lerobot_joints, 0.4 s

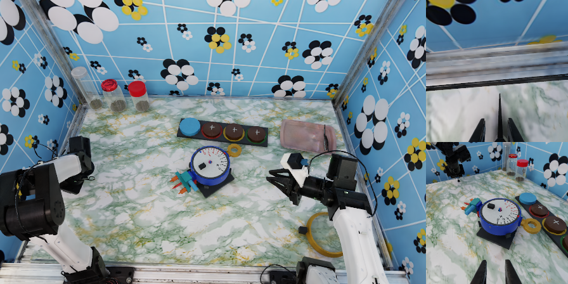R joints -10 57 41 -34 -65 -48, 250 -198 213, 44 83 -33, 88 -47 0, 18. L joints 15 101 52 -25 -38 -66, 295 489 29, 4 65 -76, 100 -8 -1, 22. Camera -93 -31 884, 56 1 -83, 2 -100 1
{"right_j1.pos": -10.5, "right_j2.pos": 57.3, "right_j3.pos": 41.2, "right_j4.pos": -34.3, "right_j5.pos": -64.6, "right_j6.pos": -47.7, "right_grip.pos": 20, "left_j1.pos": 14.7, "left_j2.pos": 101.0, "left_j3.pos": 52.3, "left_j4.pos": -25.5, "left_j5.pos": -37.7, "left_j6.pos": -65.6, "left_grip.pos": 24}

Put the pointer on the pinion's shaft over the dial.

{"right_j1.pos": -10.5, "right_j2.pos": 57.3, "right_j3.pos": 41.2, "right_j4.pos": -34.3, "right_j5.pos": -64.6, "right_j6.pos": -47.7, "right_grip.pos": 19, "left_j1.pos": 15.8, "left_j2.pos": 102.6, "left_j3.pos": 51.9, "left_j4.pos": -22.3, "left_j5.pos": -36.3, "left_j6.pos": -63.6, "left_grip.pos": 25}
